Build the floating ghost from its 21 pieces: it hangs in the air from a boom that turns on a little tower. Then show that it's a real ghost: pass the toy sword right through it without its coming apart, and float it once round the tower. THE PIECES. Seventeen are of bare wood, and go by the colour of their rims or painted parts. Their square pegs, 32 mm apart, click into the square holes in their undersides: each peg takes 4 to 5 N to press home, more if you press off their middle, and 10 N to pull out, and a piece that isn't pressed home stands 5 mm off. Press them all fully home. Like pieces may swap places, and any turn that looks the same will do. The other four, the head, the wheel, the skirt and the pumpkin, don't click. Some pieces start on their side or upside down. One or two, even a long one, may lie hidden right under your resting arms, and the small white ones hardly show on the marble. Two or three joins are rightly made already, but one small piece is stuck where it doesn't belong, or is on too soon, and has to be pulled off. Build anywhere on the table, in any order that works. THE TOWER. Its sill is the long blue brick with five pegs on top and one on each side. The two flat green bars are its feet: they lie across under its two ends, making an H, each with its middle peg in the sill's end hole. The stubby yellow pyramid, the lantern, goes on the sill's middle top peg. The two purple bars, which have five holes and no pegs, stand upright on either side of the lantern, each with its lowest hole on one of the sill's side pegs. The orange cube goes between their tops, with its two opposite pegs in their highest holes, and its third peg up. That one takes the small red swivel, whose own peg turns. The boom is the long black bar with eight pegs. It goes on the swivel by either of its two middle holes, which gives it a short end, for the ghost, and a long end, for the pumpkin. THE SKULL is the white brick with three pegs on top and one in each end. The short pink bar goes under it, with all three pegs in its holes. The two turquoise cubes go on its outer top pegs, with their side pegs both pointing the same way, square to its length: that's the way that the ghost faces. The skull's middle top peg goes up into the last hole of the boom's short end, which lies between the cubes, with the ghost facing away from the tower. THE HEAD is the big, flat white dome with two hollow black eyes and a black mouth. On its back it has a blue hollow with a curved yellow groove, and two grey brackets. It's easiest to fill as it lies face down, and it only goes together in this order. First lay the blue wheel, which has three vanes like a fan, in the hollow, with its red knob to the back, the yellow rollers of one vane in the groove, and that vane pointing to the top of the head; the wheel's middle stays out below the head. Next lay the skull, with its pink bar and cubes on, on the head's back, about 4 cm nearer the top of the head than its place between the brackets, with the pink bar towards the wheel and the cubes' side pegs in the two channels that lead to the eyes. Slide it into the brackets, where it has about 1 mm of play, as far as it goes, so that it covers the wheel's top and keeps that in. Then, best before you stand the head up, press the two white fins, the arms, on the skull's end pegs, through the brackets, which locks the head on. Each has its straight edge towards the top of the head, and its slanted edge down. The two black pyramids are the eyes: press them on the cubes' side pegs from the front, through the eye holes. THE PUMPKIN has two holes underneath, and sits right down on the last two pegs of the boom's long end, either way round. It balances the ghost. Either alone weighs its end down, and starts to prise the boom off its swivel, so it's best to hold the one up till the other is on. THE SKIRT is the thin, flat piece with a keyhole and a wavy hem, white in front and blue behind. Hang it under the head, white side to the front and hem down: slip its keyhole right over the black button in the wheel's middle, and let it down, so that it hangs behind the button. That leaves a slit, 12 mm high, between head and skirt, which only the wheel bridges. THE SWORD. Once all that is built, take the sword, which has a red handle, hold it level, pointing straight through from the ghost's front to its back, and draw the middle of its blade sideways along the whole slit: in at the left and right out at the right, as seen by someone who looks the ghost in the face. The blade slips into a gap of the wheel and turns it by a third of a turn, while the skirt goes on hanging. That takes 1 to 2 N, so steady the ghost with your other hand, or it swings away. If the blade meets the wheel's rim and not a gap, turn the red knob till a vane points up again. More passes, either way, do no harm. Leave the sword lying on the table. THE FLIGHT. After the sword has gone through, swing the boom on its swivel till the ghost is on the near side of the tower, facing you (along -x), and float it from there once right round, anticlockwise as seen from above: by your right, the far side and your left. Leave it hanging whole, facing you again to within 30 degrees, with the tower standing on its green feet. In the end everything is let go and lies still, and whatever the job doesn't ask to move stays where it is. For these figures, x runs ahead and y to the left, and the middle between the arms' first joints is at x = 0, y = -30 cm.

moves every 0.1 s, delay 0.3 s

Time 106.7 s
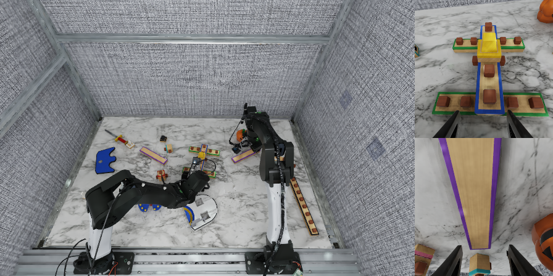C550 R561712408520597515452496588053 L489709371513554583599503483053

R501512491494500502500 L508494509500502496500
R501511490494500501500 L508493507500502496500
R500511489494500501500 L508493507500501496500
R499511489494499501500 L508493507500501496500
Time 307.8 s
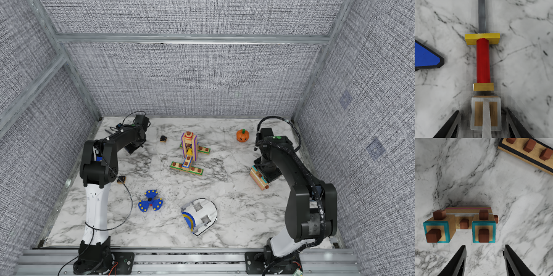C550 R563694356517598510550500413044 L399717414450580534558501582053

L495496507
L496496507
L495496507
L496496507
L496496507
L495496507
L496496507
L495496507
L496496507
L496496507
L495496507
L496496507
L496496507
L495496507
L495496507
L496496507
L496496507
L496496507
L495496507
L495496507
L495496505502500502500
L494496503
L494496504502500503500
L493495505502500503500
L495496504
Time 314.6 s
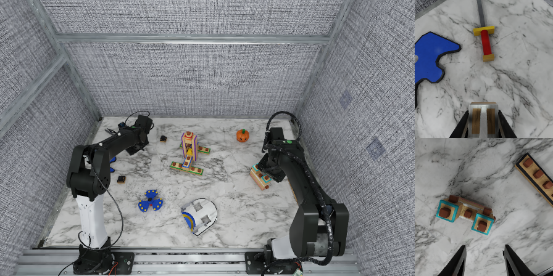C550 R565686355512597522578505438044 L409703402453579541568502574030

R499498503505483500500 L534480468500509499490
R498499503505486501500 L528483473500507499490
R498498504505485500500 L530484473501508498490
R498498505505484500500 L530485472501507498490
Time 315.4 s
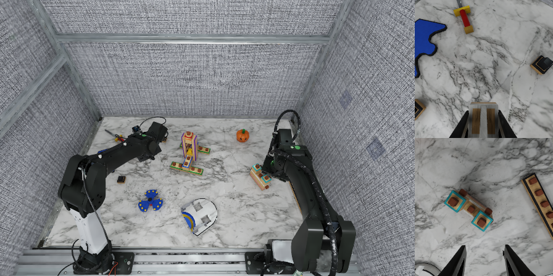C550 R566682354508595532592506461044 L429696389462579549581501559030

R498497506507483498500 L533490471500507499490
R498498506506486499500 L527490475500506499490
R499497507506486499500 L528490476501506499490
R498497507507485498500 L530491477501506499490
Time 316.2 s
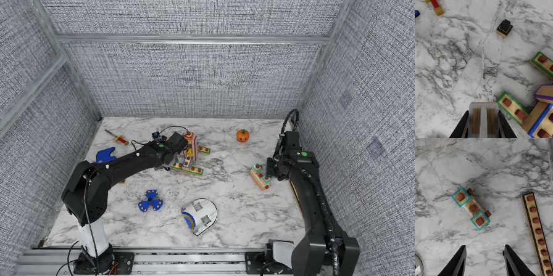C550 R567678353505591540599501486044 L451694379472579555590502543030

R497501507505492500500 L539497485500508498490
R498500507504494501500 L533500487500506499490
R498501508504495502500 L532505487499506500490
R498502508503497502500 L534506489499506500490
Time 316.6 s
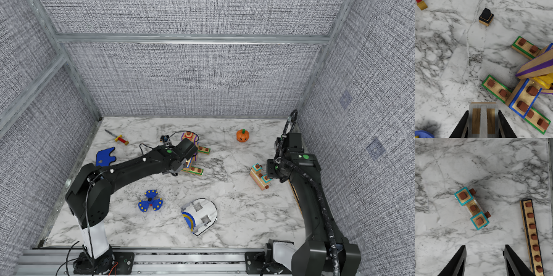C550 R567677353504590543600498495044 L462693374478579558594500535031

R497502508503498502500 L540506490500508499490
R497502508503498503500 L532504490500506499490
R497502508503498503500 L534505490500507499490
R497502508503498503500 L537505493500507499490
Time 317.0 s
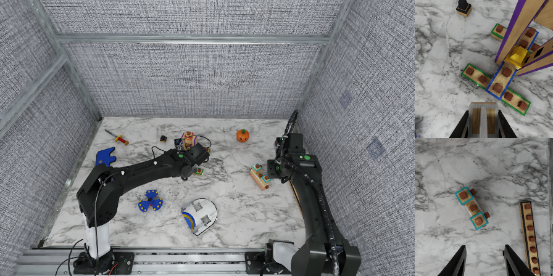C550 R567677353503590544600497498044 L474695372483579559596500527031

R497502508503498502500 L543507494500508499490
R497502508503498502500 L534507494500507499490
R498502507503499502500 L535508493500508499490
R498503505 L536509495500508499490
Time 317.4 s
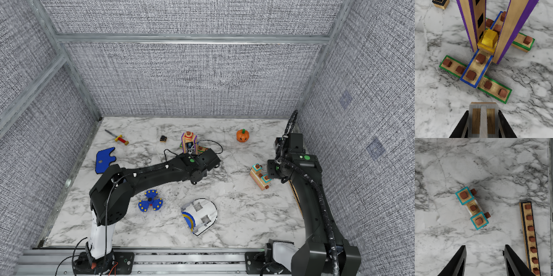C550 R567676353503590544600497499044 L485698370488579560598500520031

R498503505 L544510497500509498490
R498503505 L533509497499507499490
R498502505 L534511496499508499490
R498502504 L533511497499508499490
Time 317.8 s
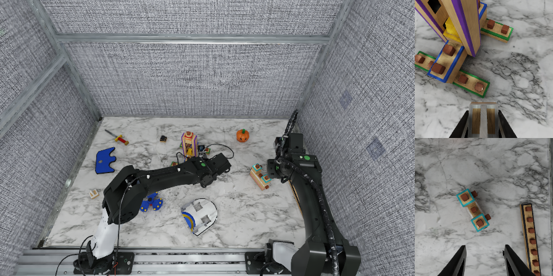C550 R567677354502589545600498499044 L496702369492579561599501513031

R498502504 L532510498499507498490
R498502504 L528514498498506498490
R498502504 L524514497498506498490
R498502504 L521512497498505498490
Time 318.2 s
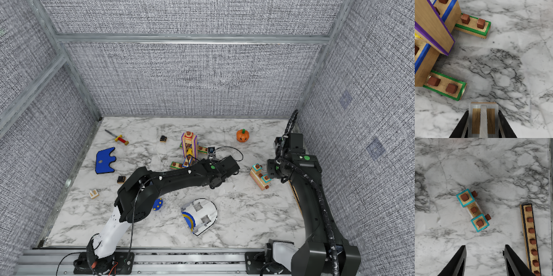C550 R567677354502589546600498499044 L506706370495578562600501507031

R498501504 L517511495498505498490
R499500504 L515510494498504497490
R499500504 L513509493498503497490
R499501503 L511509493497503497490
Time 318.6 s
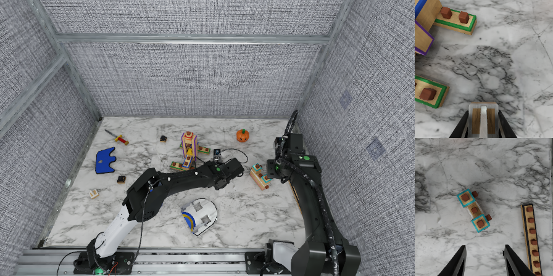C550 R566677354502589546600498499044 L510711372496578563600502503031

R499501503 L510510493497503498490
R499501503 L509510492497503498490
R499500503 L509511492497503497490
R499501503 L508509492497503497490
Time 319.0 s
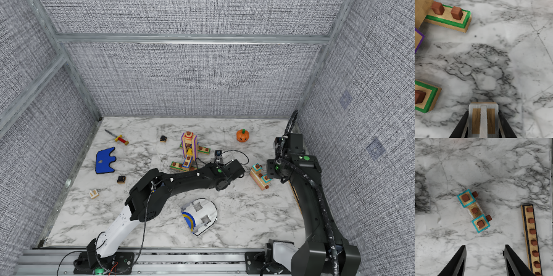C550 R566677354502589546600498500044 L512713372497578563600502503031

R499501503 L507508491497503498490
R500501502 L505509490496503499490
L504509490496503500490
L503509489496503500490
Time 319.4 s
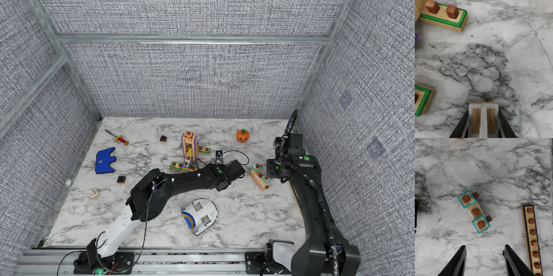C550 R566677354501589546600499500044 L513714373499577564600500502031

L503509489496502500490
R499500502 L503509489496502500490
L503509489496502500490
L503508489496502500490
L503508490496502499490
L503507490496502499490
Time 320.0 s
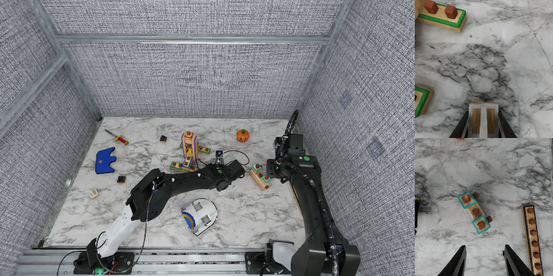C550 R566677355501588547600499500044 L513714373499577564600500502031

L502507492497502500490
L502506492497502500490
L501506492497501500490
L501506492497501500490
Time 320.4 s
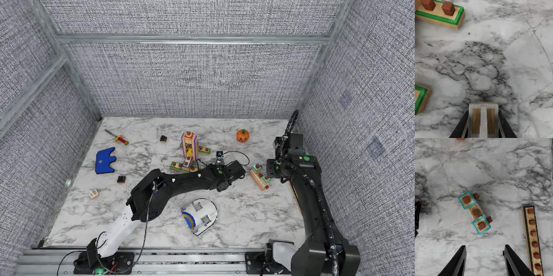C550 R566677355501588547600499500044 L514715372499578563600500501031

L501506492497501500490
L501506492497501500490
L501506492497501500490
L501506493497501500490
L500505495
L499503497
L498502499
L498502499
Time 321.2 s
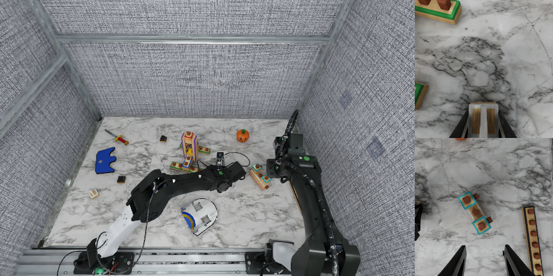C550 R566677355501588547600499500044 L514716371500579562600500500031

L498502499
L498502499
L498502499
L498502499500500500515
L498501499500500500515
L499500500500500500514
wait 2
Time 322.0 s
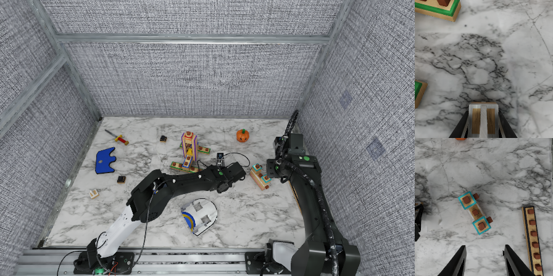C550 R566677355501588547600499500044 L514717370500579561600500500037

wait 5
L501493496
L501488492
L498474487
L495460480
L483443484499499500540
L473428493499497499540
L458423503499495498520
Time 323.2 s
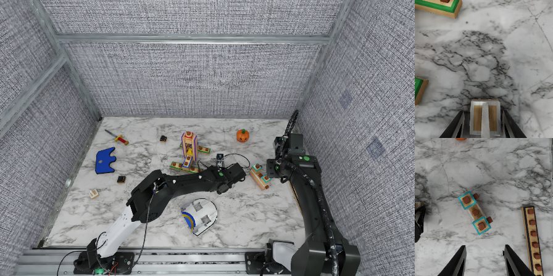C550 R566677355501588547600499500044 L514716369499580560600501500044

L446426510498494499500
L437435513497494501500
L434443511496495502500
L440456506495498503500
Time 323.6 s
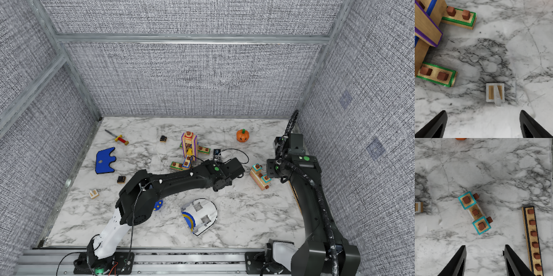C550 R566677355501588547600499500044 L507700365499581559600501501084

L448464503496499503500
L454469502496500502500
L466476500497501502500
L465476501498500501500
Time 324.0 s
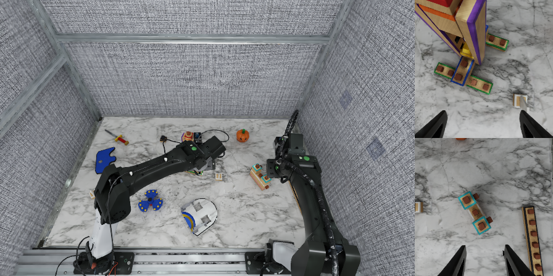C550 R566677355501588547600499500044 L489684371494583555600501509084

L462475502
L456472504499499500500
L464473504
L464474504500500499500
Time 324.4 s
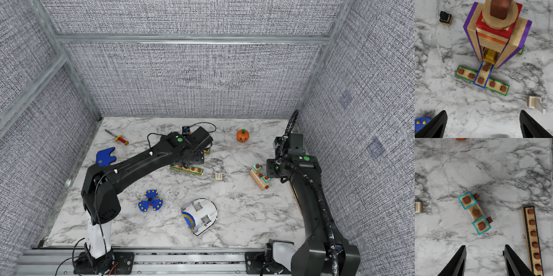C550 R566677355501588547600499500044 L478679372492585552599503510084

L463478503499501499500
L456479504499500499500
L464480504
L465481503500500499500
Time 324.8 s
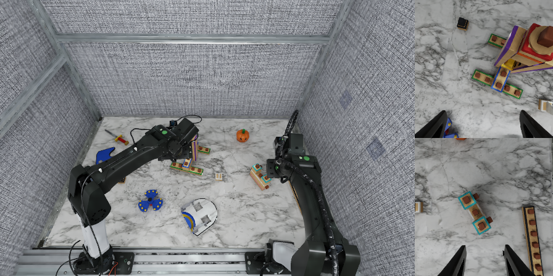C550 R566677355501588547600499500044 L466675374491586550599503513084

L464483503
L458485504500501499500
L463485503
L466485504502501499500
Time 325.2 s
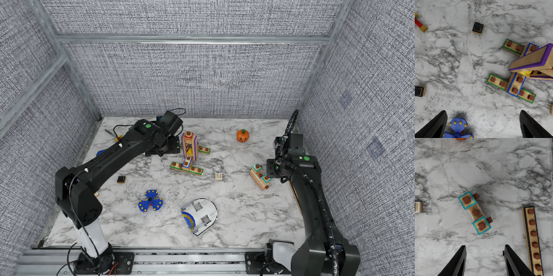C550 R566677355501588547600499500044 L455672377490587547599503515084

L466487505502501499500
L461489507
L467489508503500498500
L468490508504501498500
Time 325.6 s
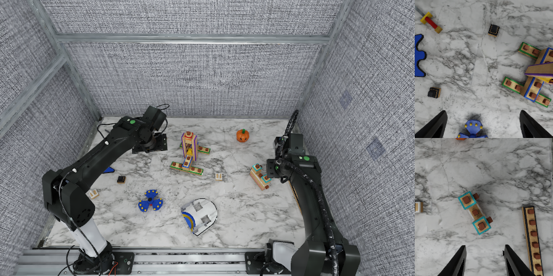C550 R566677355501588547600499500044 L442671378489589545598504517084

L468491509505502498500
L462493510505501498500
L469491510506501498500
L471492511507502498500
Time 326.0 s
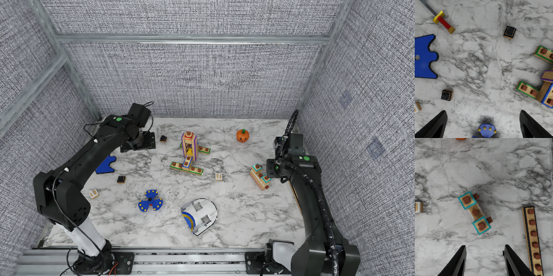C550 R566677355501588547600499500044 L430672380488590542598504520084

L470495512507502499500
L463497513507501499500
L470494512507501499500
L472496513507502499500
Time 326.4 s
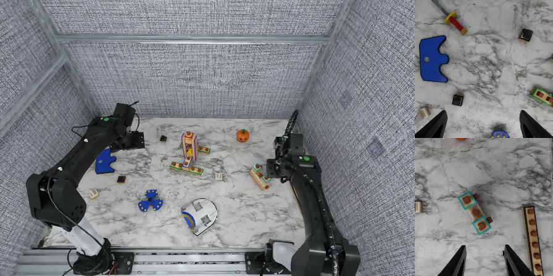C550 R566677355501588547600499500044 L418675382488591540598503521084

L471499514508502499500
L465504515507502500500
L470502513507501500500
L473503515507502500500
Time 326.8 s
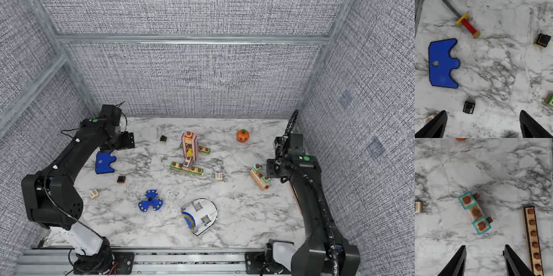C550 R566677355501588547600499500044 L407678384489591541597502523084

L472509517507502500500
L466516517506501501500
L471514516505501501500
L473515516505502501500
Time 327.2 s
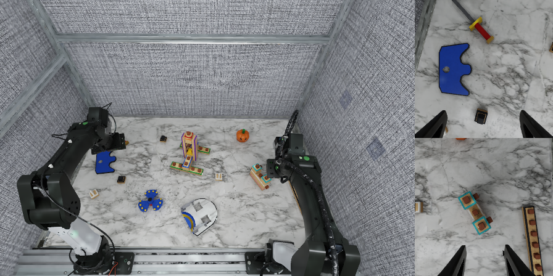C550 R566677355501588547600499500044 L397681385489590543597501525084

L472515518506502501500
L467519518507501501500
L473515515506501501500
L476515515506502502500
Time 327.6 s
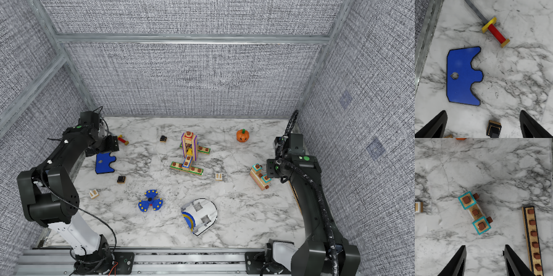C550 R566677355501588547600499500044 L387688387488590543596500526084

L479513516507502502500
L478514516507502502500
L481511513506501501500
L485508513506501501500
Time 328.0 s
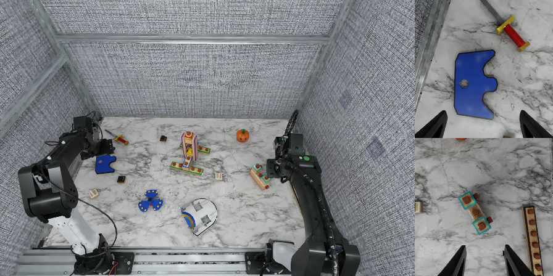C550 R566677355501588547600499500044 L379696389488589543596500527084

L488506513506502502500
L489506512505502502500
L489507510505501501500
L489505509505501501500
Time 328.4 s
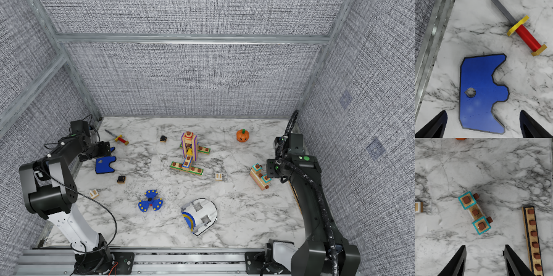C550 R566677355501588547600499500044 L374701390488589544596500528084

L491502508505501501500
L492502509504501501500
L492502509504501501500
L491504509504501501500
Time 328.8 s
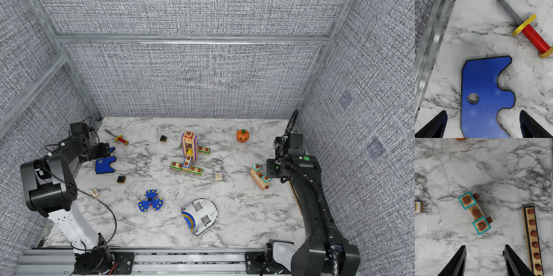C550 R566677355501588547600499500044 L372705391488588545596500527084

L492501508504500501500
L493499508504500502500
L495497507504501501500
L496497506504501501500
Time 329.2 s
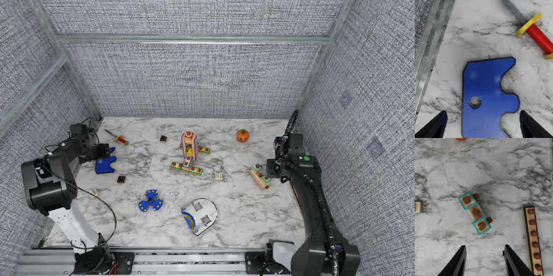C550 R566677355501588547600499500044 L371707391488588545596500527084

L496498506503501501500
L496498506503500501500
L495497506503500501500
L495497506504500501500
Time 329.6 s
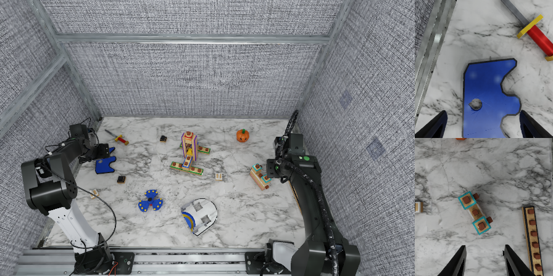C550 R566677355501588547600499500044 L370707392487588546596500527084

L496496506504500501500
L496497506503500501500
L495496506503500501500
L495496506503500501500
L495496506503500501500
L495496506503500501500
L495496506503500501500
L496496506503501501500
L497496506503501501500
L498496505503501501500
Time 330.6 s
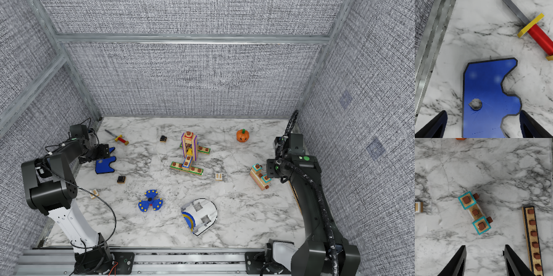C550 R566677355501588547600499500044 L370707392487588546596500527084

L499496504
L499497503
L500497502
L500498502
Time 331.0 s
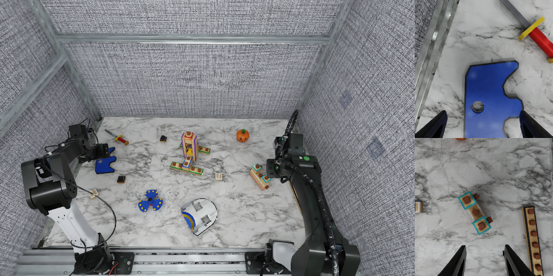C550 R566677355501588547600499500044 L369707392487587547596500527084

L500498502
L500498502
L500498501
L500498502
L500503504
L499508507
L499514511
L499516512
L499512513
